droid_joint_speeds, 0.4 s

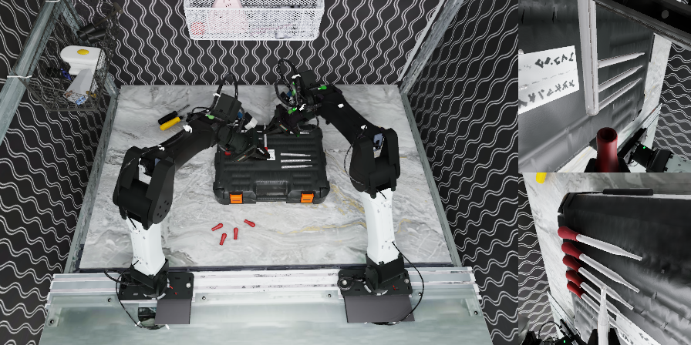R joints 20 132 116 -53 -45 30, 444 -12 131, -2 76 -65, -3 -65 -76, 5. L joints -26 111 84 -36 44 -38, 351 1 142, -1 -76 -65, 2 -65 76, 10. Camera -148 40 944, 48 -2 -88, -2 -100 2

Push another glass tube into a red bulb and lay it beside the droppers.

[0.00, 0.01, 0.02, -0.01, 0.00, 0.00, 1.00, 0.00, 0.00, 0.00, 0.00, 0.00, 0.00, 1.00]
